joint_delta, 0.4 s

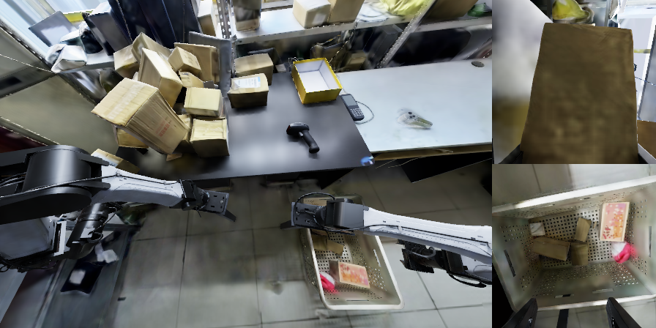R joints -100 152 79 -9 -4 -10, -62 -644 -216, 5 -16 -99, -100 0 -5, 64. L joints 127 106 60 -80 74 37, -11 516 136, 87 45 -22, 19 10 98, 76. Camera -86 -6 551, 44 13 -89, 15 -99 -7

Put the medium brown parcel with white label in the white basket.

R500500500500500500501 L500471520503493502459
